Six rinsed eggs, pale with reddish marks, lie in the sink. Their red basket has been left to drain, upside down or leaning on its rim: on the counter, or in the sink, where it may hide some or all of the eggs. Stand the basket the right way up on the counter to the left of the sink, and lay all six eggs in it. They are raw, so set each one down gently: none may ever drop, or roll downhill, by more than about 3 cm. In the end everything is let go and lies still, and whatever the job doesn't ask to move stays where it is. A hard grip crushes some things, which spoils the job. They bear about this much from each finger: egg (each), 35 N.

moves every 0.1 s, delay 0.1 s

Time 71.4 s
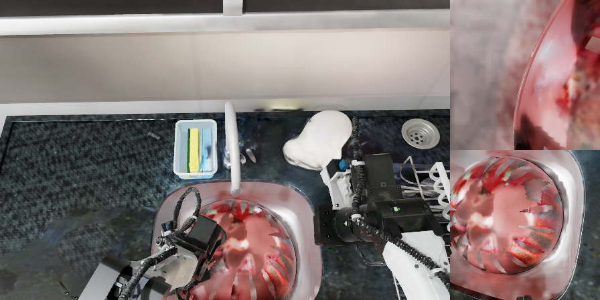C561 R546686315469591526595530509000 L476743302480597513592514536003

L490513485496499504500
L490512484496499505500
L490511484496499505500
L490511484496499505500
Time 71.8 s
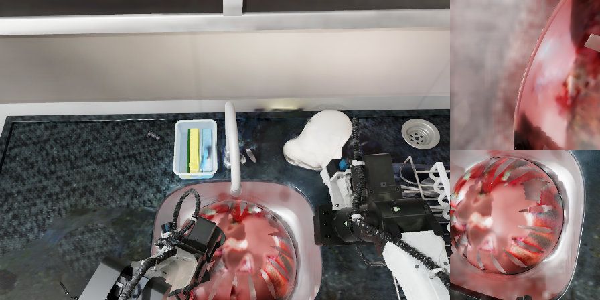C561 R546686315469591526595530509000 L475744302481597513592513536003

L489511484495499505500
L490509486496499505500
L492505490497499504500
L495501495499499503500
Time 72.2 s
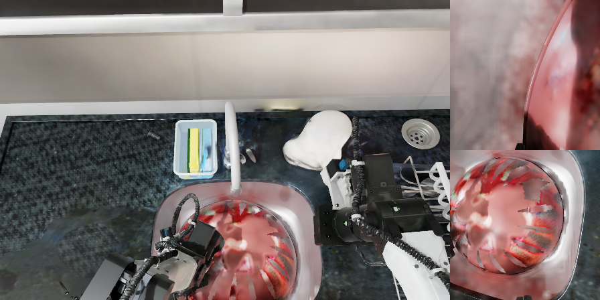C561 R546686315469591526595530509000 L474746299479597510592516535003

L496499499
L497499499
L497500498
L498500498
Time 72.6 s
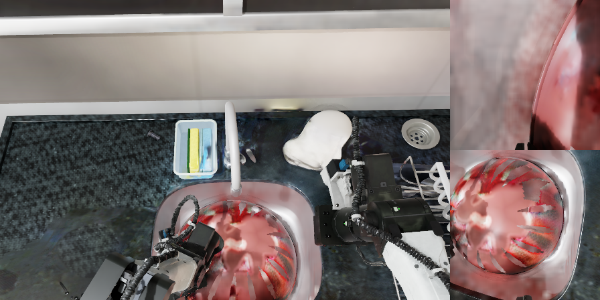C561 R546686315469591526595530509000 L473746299478597511592517536003

L499500498
L499500498
L499500498
L499500498
L500500498
L500500498
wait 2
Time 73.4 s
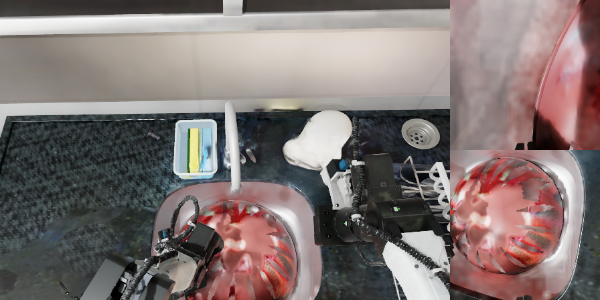C561 R546686315469591526595530509000 L473746298477597510591518536003

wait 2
R499506498497502496500 L500496500499501499500
R498513496494504492500 L501492499498502498500
R496524493490508487500 L501489499497503498500
R494535491486511483500 L502486498496504497500
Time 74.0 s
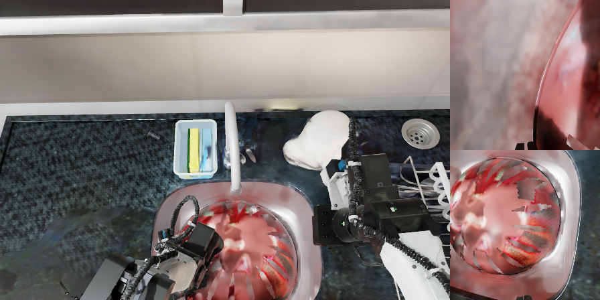C561 R545687315473593525596527507000 L473746298477597510591518536003

R496546489484513482500 L502484499496505495500
R500550488484514481500 L501483500496505494500
R504543489488513484500 L501483501496505494500
R504541492491511485500 L500484500496505494500
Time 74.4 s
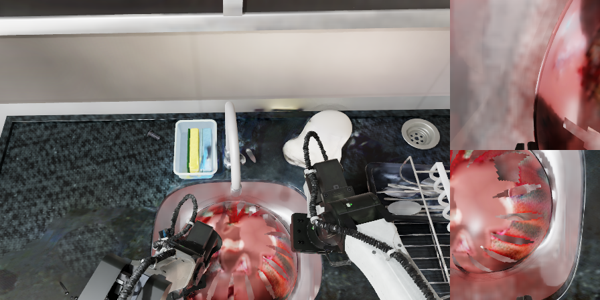C561 R541700311489599513599512496000 L473745297480598506593517533003

R502541493492510486500 L500484500496506494500
R500546493492510486500 L499483499495507494500
R499549492492509487500 L498484499495507495500
R500549492493508488500 L497486497495507495500
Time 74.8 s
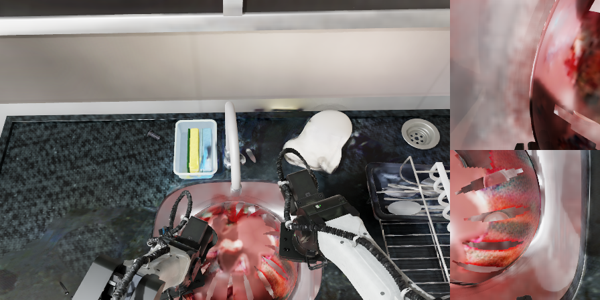C561 R540712309502600505599499487000 L474744297485599503594513530004

R501545494495507490500 L497487497496506495500
R502543496496506491500 L503488503500505494500
R501542496497504493500 L507488506502504494500
R501537497498503494500 L508488508503503494500
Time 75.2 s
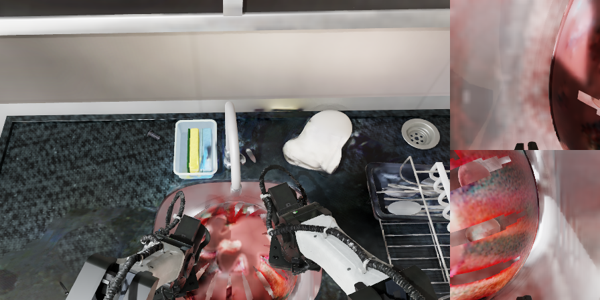C561 R539726307509600499598491482000 L471743294485599497595516526004

R501532497499502495500 L508488508503503495500
R502525498499501496500 L507488508503502495500
R502522499499501496500 L506490508503502496500
R502519497499500497500 L504494507502501497500
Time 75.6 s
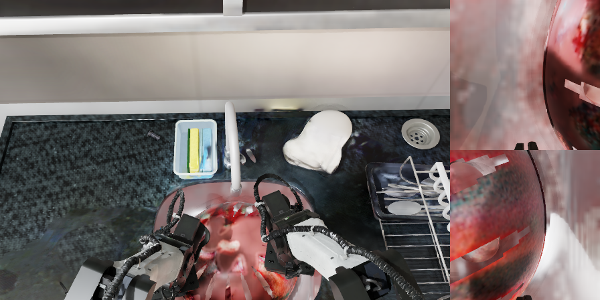C561 R538735308510599499597490480000 L472741295487599498596513524004

R502518496498500497500 L503498505
R500516495498499497500 L502499503
R497515496497499498500 L501499502
R496514495497499499500
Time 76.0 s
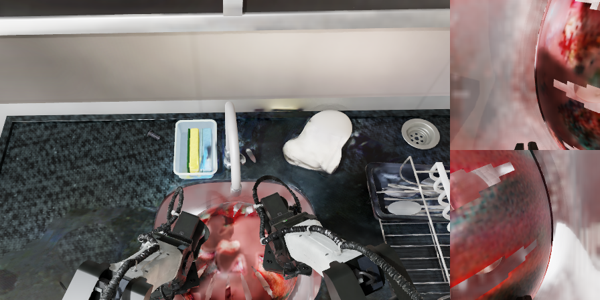C561 R537738309510600501597491480000 L473740296489599499597510524004

R496513495497499500500
R496512495498500501500
R495513495498499503500
R496516494498499504500
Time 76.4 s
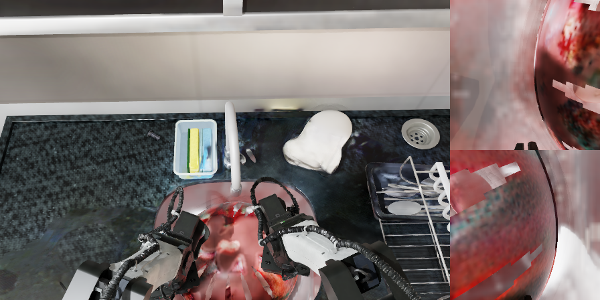C561 R537739309510599501598490480000 L473740296489599499597510524004

R496517495498499505500
R495515496498499505500
R493516497498498505500
R491517497498498506500
